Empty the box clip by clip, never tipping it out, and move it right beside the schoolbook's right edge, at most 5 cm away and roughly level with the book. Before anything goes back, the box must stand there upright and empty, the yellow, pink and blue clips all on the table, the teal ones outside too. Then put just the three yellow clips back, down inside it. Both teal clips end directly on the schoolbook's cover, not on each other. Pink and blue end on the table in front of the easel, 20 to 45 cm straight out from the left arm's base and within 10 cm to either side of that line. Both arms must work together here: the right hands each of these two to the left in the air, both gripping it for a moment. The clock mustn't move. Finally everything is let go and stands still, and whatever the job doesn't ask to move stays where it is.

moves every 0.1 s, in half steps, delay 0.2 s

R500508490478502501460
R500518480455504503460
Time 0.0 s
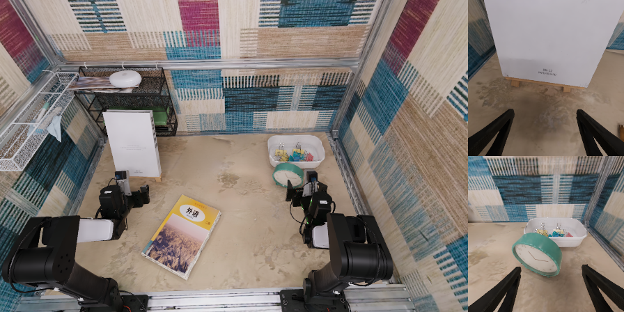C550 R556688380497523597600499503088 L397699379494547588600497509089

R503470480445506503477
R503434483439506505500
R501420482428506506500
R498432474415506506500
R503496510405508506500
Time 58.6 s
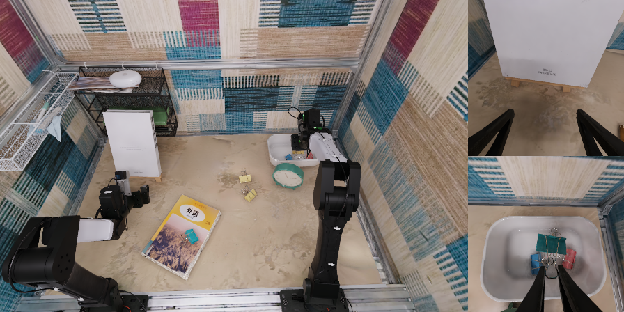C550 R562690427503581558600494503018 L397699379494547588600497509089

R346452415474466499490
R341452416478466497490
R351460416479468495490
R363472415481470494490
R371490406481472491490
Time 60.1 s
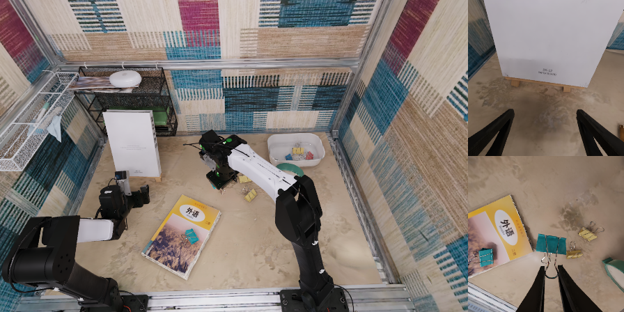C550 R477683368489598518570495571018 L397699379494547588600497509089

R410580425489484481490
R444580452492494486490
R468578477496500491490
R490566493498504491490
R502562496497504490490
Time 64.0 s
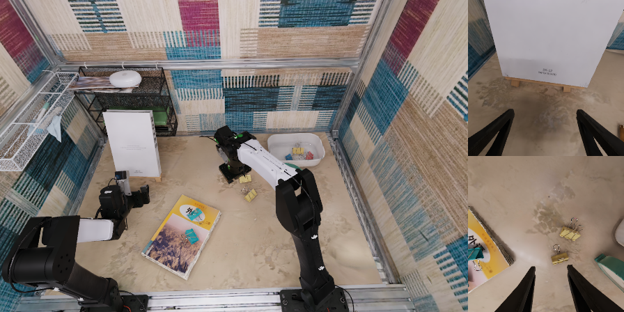C550 R496689387495597524585492551046 L397699379494547588600497509089

R622480631530528510500
R621490634532528509500
R627516625528528507500
R633534616525528504500
R638540610524528502500
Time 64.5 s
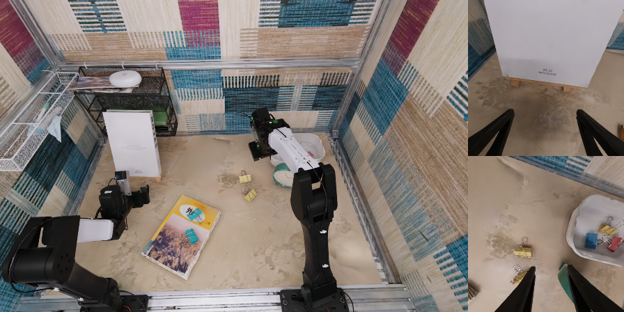C550 R523685410498592540596490528046 L397699379494547588600497509089

R639536608526530501500
R630528603524528499500
R622526594523526498500
R603522579520522497500
R587522565518518497500
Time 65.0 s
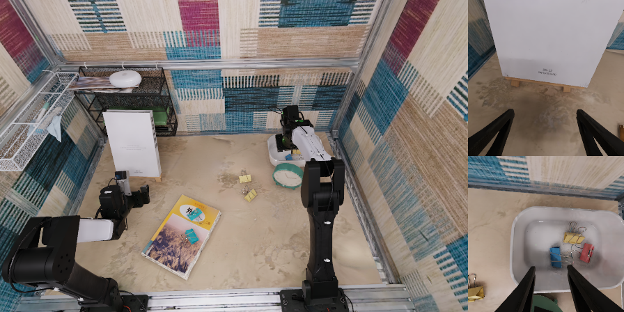C550 R552693427508587548599489505046 L397699379494547588600497509089

R561516549514514499500
R542512541512510499500
R525506531510506500500
R518504524509504498500
R513506518507502500500
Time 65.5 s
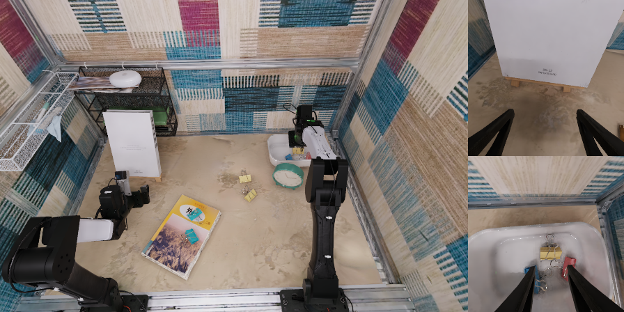C550 R565697436514584552599487494046 L397699379494547588600497509089

R512506516507502500500
R512506516507502500500
R511506514506502501500
R508508511
R508510507
R506506505
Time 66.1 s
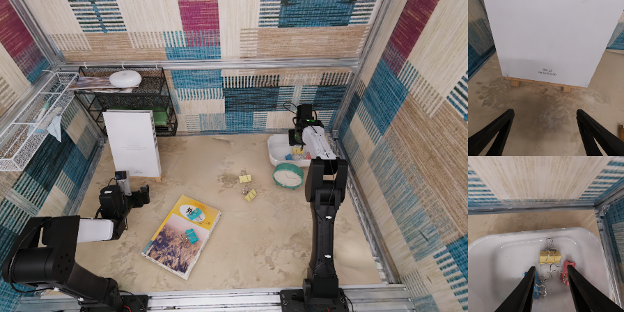C550 R566696437514583554599487493046 L397699379494547588600497509089

R502498503
R500494503
R498494501
R498496501
hold
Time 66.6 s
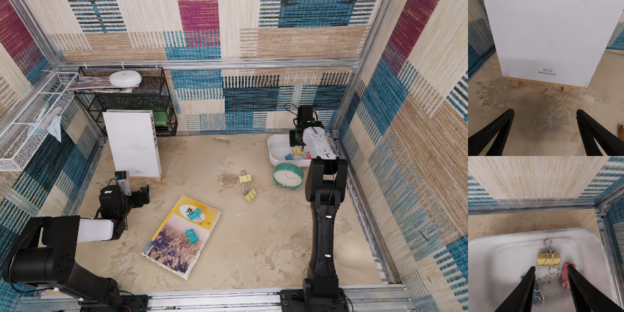C550 R567698438515583554599487492046 L397699379494547588600497509089

hold
R503510508500502500500
R507524517500504500500
R509540523
R511552522
R510550517
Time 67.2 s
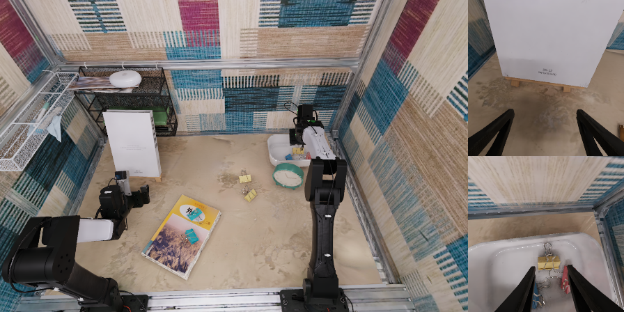C550 R567699441515582555599488491046 L397699379494547588600497509089

R509538516
R507522510
R505512506
R504508502
R503508500
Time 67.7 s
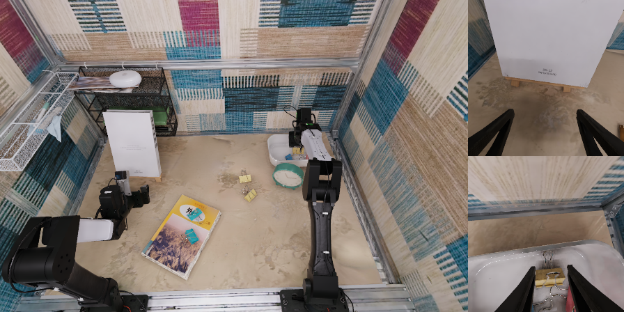C550 R569706444515582555599488491046 L397699379494547588600497509089

R502510496
R501512494
R501512494
R501512494
R501510494
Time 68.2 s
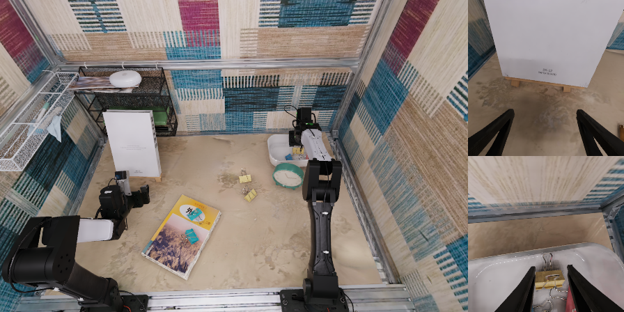C550 R569706445515582555599488490046 L397699379494547588600497509089

R502506496
R502504496
R502502496
hold
hold
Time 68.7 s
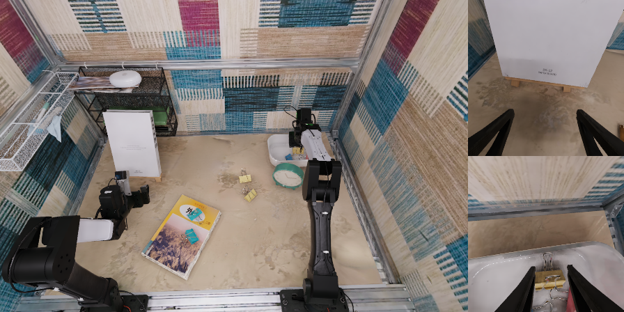C550 R569707445515583554599488490046 L397699379494547588600497509089

hold
R500500500500500500460
R500500500500500500460
R500500500500500500475
R500498500500500500482
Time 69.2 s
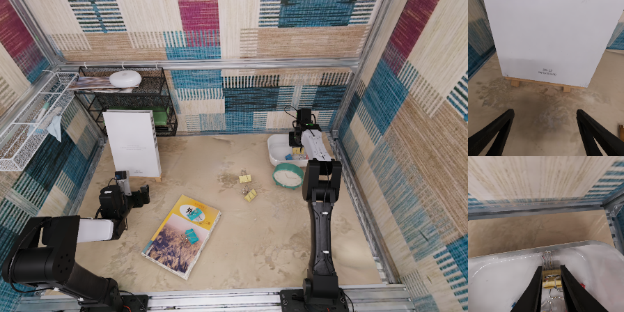C550 R569707444515583554599488490022 L397699379494547588600497509089

R500498500500500500482
R500498500500500500482
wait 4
R499486498
R498472494497498500490
R495438496503494500490
R492410499510492500490
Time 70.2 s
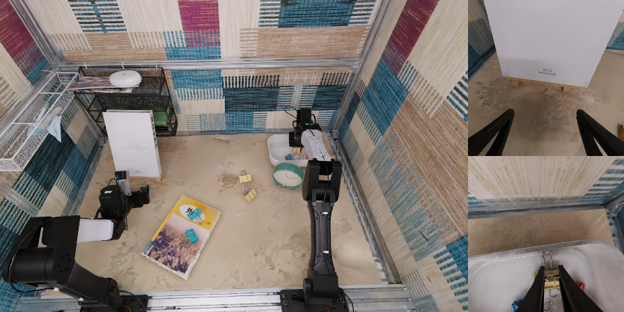C550 R569707444515583553599488491019 L397699379494547588600497509089

R473394487510486500490
R458366476511480502490
R412358465508476504490
R372372458504472505490
R328410452498466504490
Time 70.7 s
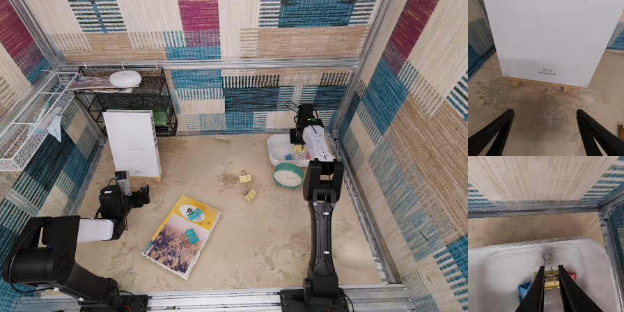C550 R568698442514584553599488494019 L397699379494547588600497509089

R309448449492464503490
R314470446495466504490
R330470444501470504490
R350468431505472506490
R356456430514474509490
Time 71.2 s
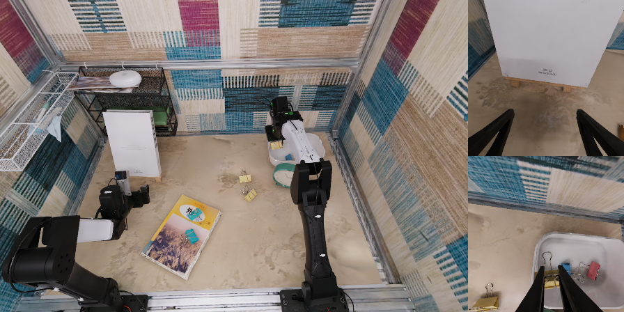C550 R535689434502586551598489516019 L397699379494547588600497509089

R367460414517474510490
R373468405518474511490
R378478399516474511490
R381486399514476512490
R381492399512476513490
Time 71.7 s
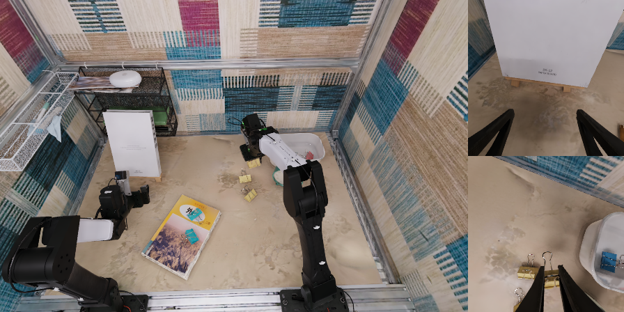C550 R509694413492589545593490536019 L397699379494547588600497509089

R383498395512476513490
R398510406508478511490
R413518422508484511490
R441516454511492512490
R463514473511498512490
